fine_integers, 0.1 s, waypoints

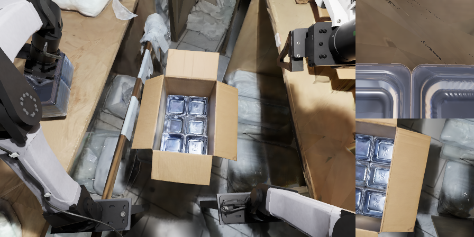R 275 -272 301, 46 2 -89, 2 -100 -1, 92. L 402 403 113, -5 60 -80, 100 8 -1, 55. Camera 24 0 588, 41 -3 -91, -4 -100 2
27541,-27237,30121,-30397,-262,-7432,9200,40234,40339,11281,-17692,-19081,-5839,5534

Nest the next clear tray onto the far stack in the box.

27536,-27226,30135,-30393,-266,-7438,9200,40182,40239,9679,-17791,-18867,-5659,5622
